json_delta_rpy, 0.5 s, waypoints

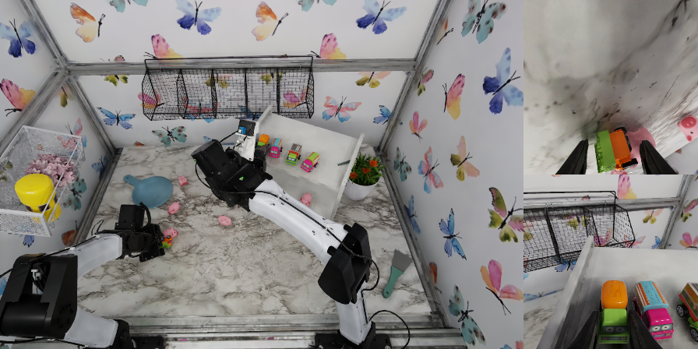R 410 -62 356, 88 -43 -20, -43 -90 5, 25. L 305 264 24, 41 -19 -89, 89 30 35, 46. Camera -122 -61 893, 63 -1 -77, -1 -100 0

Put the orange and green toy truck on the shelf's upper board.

{"right": {"position": {"x": -0.2, "y": 0.6, "z": -0.6}, "rotation": {"roll": -0.5, "pitch": -0.5, "yaw": -0.2}, "grip": 0.45}, "left": {"position": {"x": 0.2, "y": -1.3, "z": -0.6}, "rotation": {"roll": 0.0, "pitch": 0.0, "yaw": -0.6}, "grip": 0.27}}
